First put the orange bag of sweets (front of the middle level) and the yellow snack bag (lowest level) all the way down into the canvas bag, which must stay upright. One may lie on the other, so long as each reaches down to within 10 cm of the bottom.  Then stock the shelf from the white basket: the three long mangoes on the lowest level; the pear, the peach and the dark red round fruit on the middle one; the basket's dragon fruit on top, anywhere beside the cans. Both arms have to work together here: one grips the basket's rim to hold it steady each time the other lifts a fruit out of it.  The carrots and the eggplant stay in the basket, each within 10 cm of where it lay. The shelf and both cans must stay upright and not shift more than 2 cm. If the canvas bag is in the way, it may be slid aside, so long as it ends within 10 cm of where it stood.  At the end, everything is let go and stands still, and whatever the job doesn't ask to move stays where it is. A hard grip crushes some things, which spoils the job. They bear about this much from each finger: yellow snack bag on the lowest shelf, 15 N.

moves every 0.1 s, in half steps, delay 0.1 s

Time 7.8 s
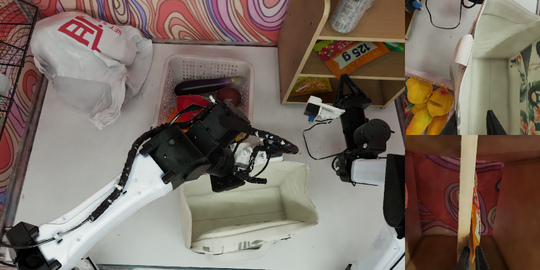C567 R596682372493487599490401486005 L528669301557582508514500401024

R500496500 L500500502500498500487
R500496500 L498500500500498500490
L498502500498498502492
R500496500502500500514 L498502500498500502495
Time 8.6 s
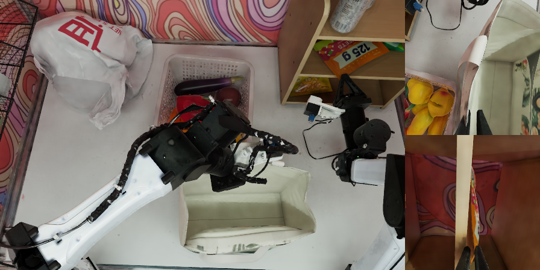C567 R596682372492486599491402485004 L528669301558581508514500401006

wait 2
R502494498496500500497 L477498487498504502494
R502488496494500500497 L459494476498510502494
R502470492496500500497 L440496465498514502494
R501454486500500500497 L426498462498514500494
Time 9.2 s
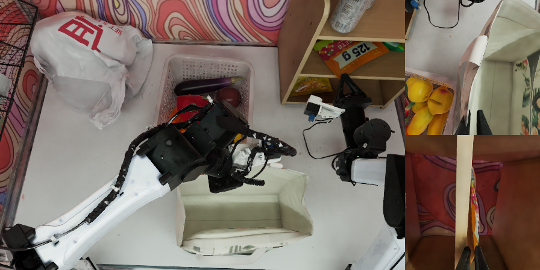C567 R596682372492487599491401486004 L526669300557582507512500401006

R501458486 L424500462498514500494
R501462488 L430500464498516498494
R501466488506500498497 L434502463500518498494
R501466488508500498497 L436502465500518496494
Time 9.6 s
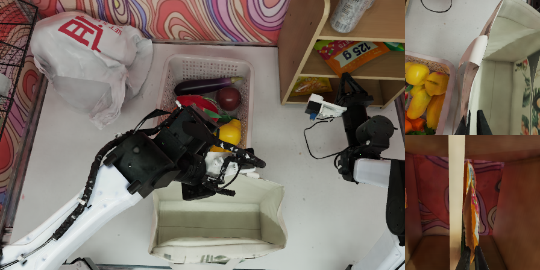C567 R596680372493490599491401489004 L513668296555583504508500400006

R501466488508500498497 L456502472498514496494
R501466488508500498497 L463502474498514496494
R501468488508500498497 L469504478498514496494
R501474488508500498497 L465506478498514496494
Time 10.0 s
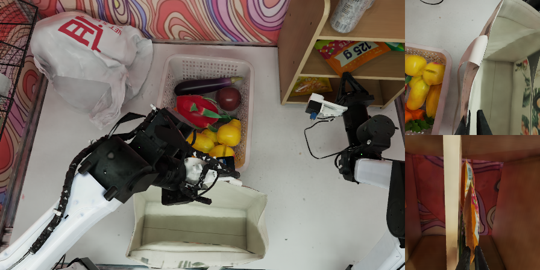C567 R596679371493489599491401489004 L505668293555583502503500400006

R502488492 L473502479498512496494
R500498494 L477504483498510494494
L481506487498506494494
R498496498 L481510489498504496494
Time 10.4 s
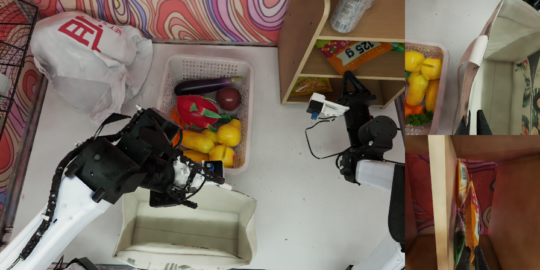C567 R596677370493488599491401487004 L500668291556583500500500400006

R498494500 L485506491498502496494
R500494500 L485508491
L484508493496502496494
L485508491496502496494
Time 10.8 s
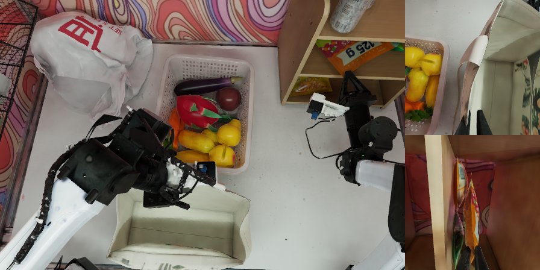C567 R596676370493487599491401486004 L497668291556583501500501400006

L491508490496502496494
R498504502 L497508488496504496494
R498504502 L499508490496504496494
R500504502 L499506490496502496494
